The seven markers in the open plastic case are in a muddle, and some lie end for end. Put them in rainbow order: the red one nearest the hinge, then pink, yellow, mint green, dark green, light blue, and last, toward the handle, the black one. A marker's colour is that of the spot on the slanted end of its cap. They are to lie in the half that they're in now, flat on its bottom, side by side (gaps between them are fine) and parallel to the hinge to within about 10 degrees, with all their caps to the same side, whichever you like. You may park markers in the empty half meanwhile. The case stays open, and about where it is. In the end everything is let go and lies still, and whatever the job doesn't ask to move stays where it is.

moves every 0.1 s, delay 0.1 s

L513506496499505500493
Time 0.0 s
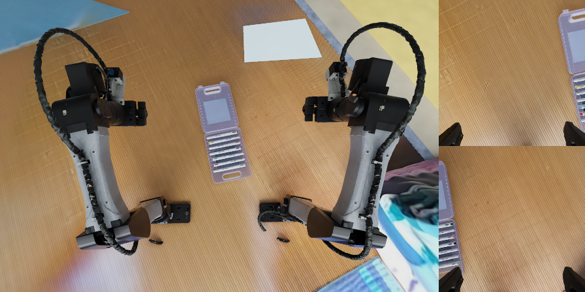C573 R573647323499589546600499503093 L435649320500590543600500502093

L527513492497510500493
L526511492498510500500
L528508491500509501492
L529508491501509501492
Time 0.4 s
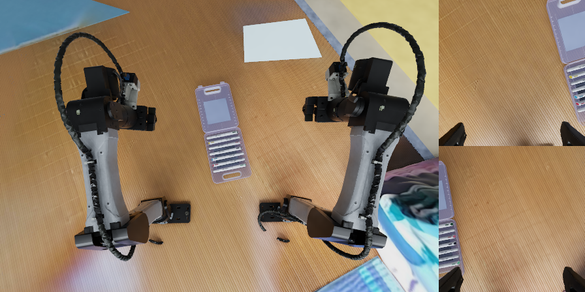C573 R573647323499589546600499503093 L443654317505592539600499491084

L530511490500508501500
L533512490500508501493
L533513491500507501493
L535515491500507501500
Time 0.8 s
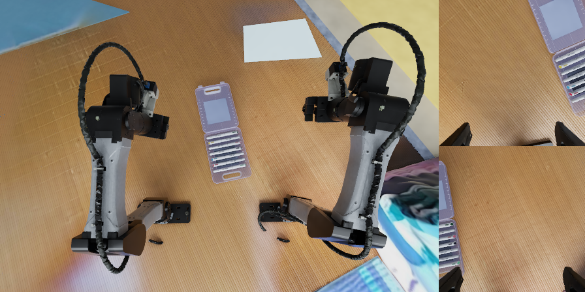C573 R573647323499589546600499503093 L454660313508593535597500478074

L524509494501504500500
L523510495502503500492
L526511495502504500492
L531514492501506500495
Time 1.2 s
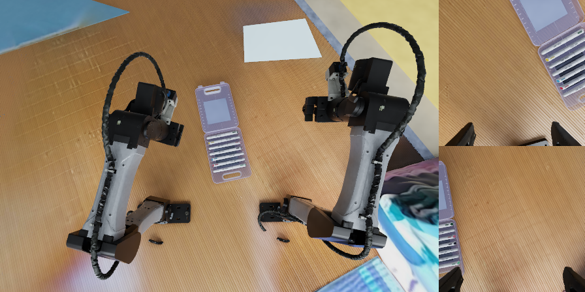C573 R573647323499589546600499503093 L464665310510594532595501469067

L535515492500508500492
L534516493500507500492
L530515494501506500500
L531518495500507501492
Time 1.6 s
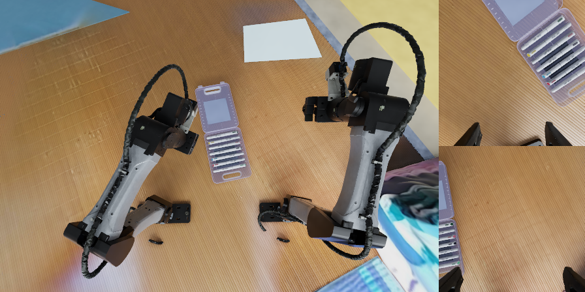C573 R573647323499589546600499503093 L476671306513595528590500457059

L532520495500508501492
L528518497499507501500
L528519496499508501493
L530520496499509501493
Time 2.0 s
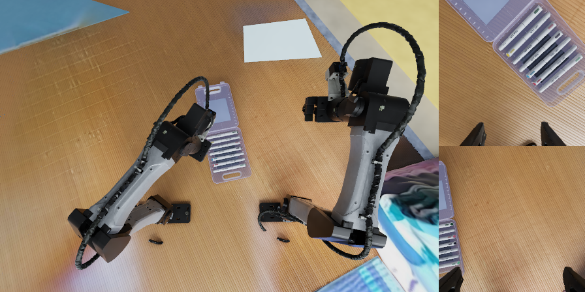C573 R573647323499589546600499503093 L485677303515596524585500447049

L525517497500507501500
L527519496499509502492
L528520496499510502492
L531525495499513502488
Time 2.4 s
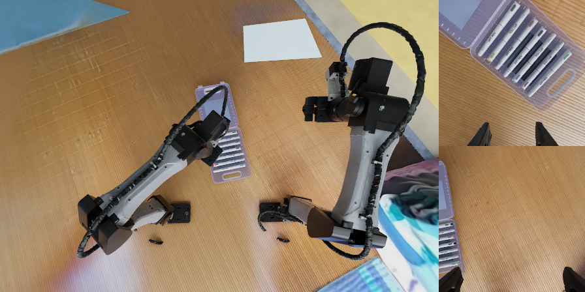C573 R573647323499589546600499503093 L494683300515597520578501437039

L532528493498515503492
L529527494499515502489
L528525495499516502492
L525525495499517502490
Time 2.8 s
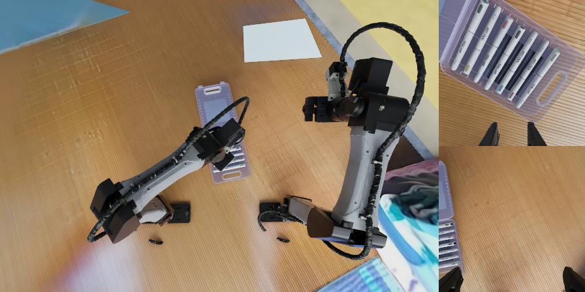C573 R573647323499589546600499503093 L503692298514598516567502426024

L524525496498518502494
L520526495498518503500
L518526495498519503500
L515525494498519503500
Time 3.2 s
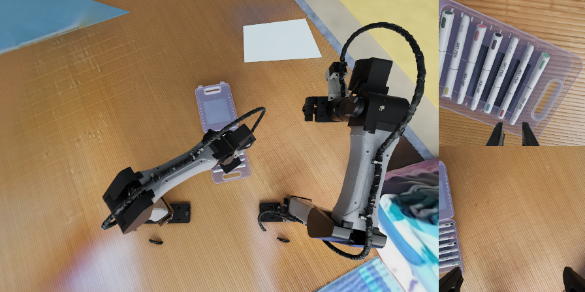C573 R573647323499589546600499503093 L508701297512599512554503416019

L513523495498518503500
L509517496498514502500
L507515496498514502500
L505514496498513502500
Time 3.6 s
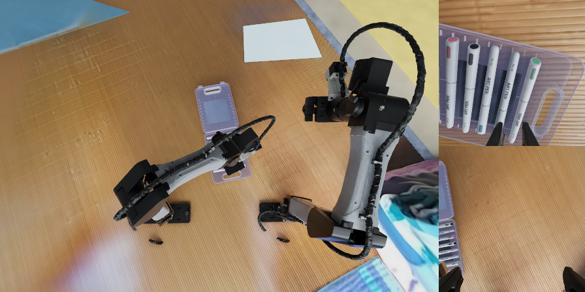C573 R573647323499589546600499503093 L511706296511599509541504409019

L504515496498513502500
L502512495497510502500
L501510495497512502500
L501509496497514503500
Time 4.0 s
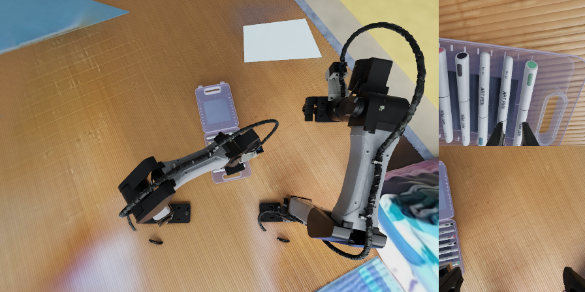C573 R573647323499589546600499503093 L512709296510599508532504405019

L501504497498512502500
L501499499499508500500
L502495499499504499500
L502495499
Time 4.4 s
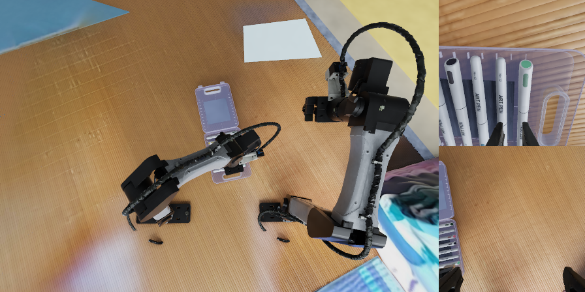C573 R573647323499589546600499503093 L512711296508599506523504403019

L503495498
L503495498
L503495498
L503495498
L503495499
L502496499
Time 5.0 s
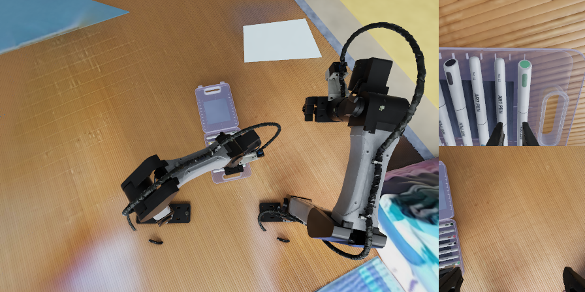C573 R573647323499589546600499503093 L512710296509599506523504403019

L502496499
L501497499
L501497499
L500497499
L500497499
L500497499
L500497499
L500497499
L500497500
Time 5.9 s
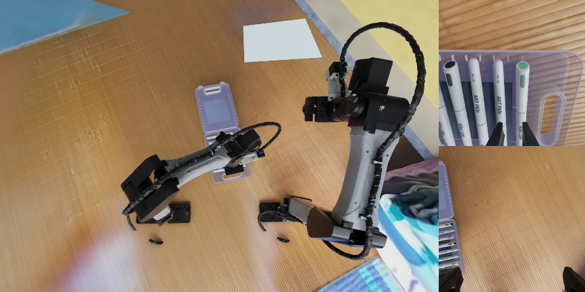C573 R573647323499589546600499503093 L512710295509599505522503403019

L501497500
L501497500
L501498500
L501498500
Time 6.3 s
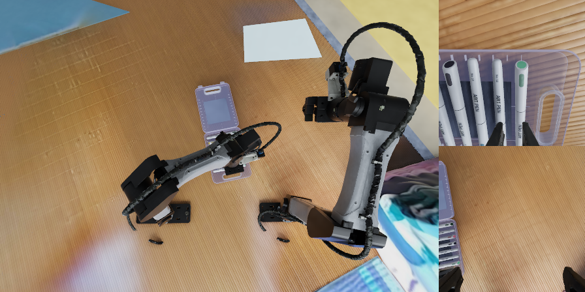C573 R573647323499589546600499503093 L512710295509599505522503402019

L501498501
L501498501
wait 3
L494508496497500504500
L488518492494499509500
L486526490492499512500
L487532490491499513500
L489529492493499511500
L490524494494499509500
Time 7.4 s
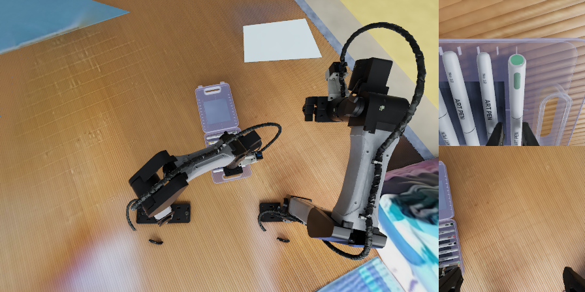C573 R573647323499589546600499503093 L509717293499600498522498402019

L492518496496499507500
L492517496496499506500
L493515496497500505490
L494515497497500504490
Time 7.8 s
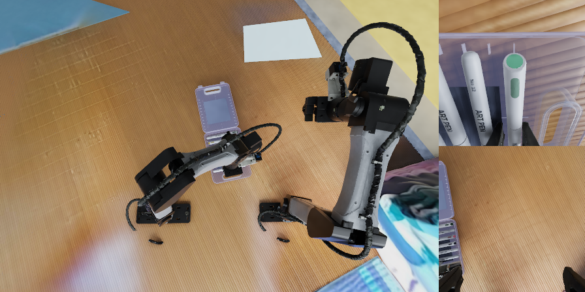C573 R573647323499589546600499503093 L509718293497600497522498402014

L496510496498500502495
L498504497499500501500
L503483501504500494500
L508463505508500487500
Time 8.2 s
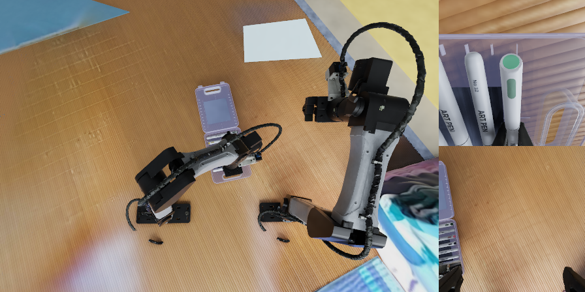C573 R573647323499589546600499503093 L509718293497600497522498402011

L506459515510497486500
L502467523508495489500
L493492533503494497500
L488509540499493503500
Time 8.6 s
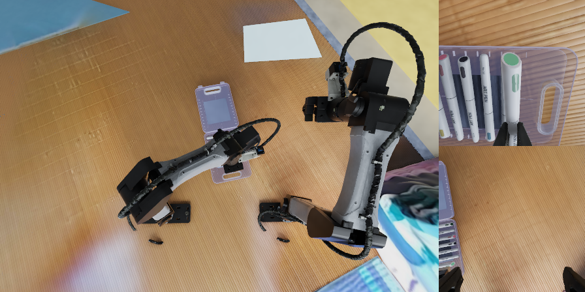C573 R573647323499589546600499503093 L511705300512599507526504403008

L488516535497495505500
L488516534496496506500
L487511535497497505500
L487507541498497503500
